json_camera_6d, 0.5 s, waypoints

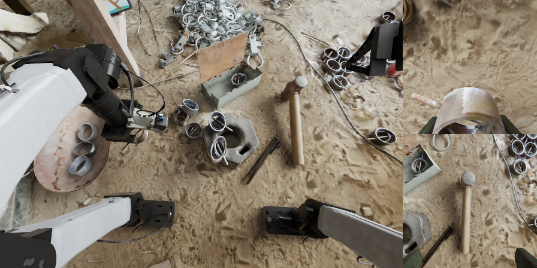R 319 -126 292, 5 -11 99, 100 0 -5, 92. L -192 -7 473, 4 38 93, -7 92 -37, 59. Camera 542, -4 -38 -92
{"right": {"position": [0.319, -0.126, 0.292], "rotation": [-0.005, -0.994, -0.111, 0.999, 0.001, -0.055], "gripper": 0.092}, "left": {"position": [-0.192, -0.007, 0.473], "rotation": [0.996, 0.051, -0.068, -0.073, 0.925, -0.374], "gripper": 0.059}}

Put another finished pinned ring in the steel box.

{"right": {"position": [0.319, -0.126, 0.292], "rotation": [-0.005, -0.994, -0.113, 0.999, 0.001, -0.054], "gripper": 0.092}, "left": {"position": [-0.055, -0.115, 0.486], "rotation": [0.863, 0.443, -0.241, -0.455, 0.890, 0.009], "gripper": 0.018}}
